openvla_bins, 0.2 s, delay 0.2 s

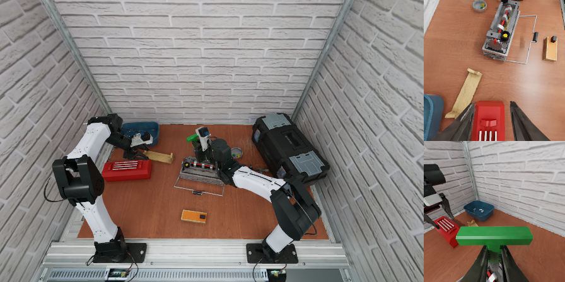R -72 5 817, -63 -46 63, 78 -44 45, 19. L -307 59 864, 61 45 65, 9 78 -62, 46. Camera 886, 1 -64 -77

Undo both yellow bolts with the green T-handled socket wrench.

144 130 126 127 145 150 0 128 128 128 128 128 128 135
